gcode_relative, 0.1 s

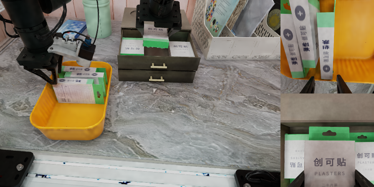R 381 -32 133, 43 5 -90, 7 -100 -2, 71. L 204 211 91, 9 -4 -100, -99 -6 -9, 35. Camera -163 -16 397, 73 3 -69, 7 -100 3

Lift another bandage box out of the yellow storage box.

T1 G91 G1 X-0.7 Y-1.0 Z-7.0 A3.3 B0.4 C0.5 S67.6
T2 G91 G1 X-0.4 Y0.5 Z-5.2 A0.8 B1.3 C-0.2 S34.6
